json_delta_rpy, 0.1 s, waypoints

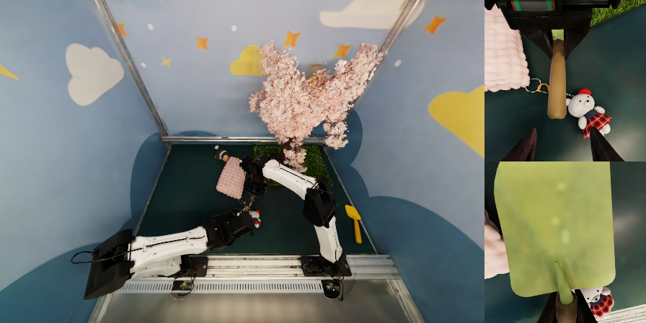R 301 -7 94, -6 6 -100, -46 -89 -2, 18. L 189 45 118, 66 -36 -66, -49 -87 -1, 53. Camera -57 67 799, 64 -1 -77, 0 -100 1

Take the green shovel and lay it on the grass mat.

{"right": {"position": {"x": -2.0, "y": -6.0, "z": -2.0}, "rotation": {"roll": -1.6, "pitch": 1.2, "yaw": 0.2}, "grip": 0.00}, "left": {"position": {"x": 10.0, "y": 0.0, "z": -10.0}, "rotation": {"roll": -0.3, "pitch": -0.2, "yaw": 0.3}, "grip": 0.49}}
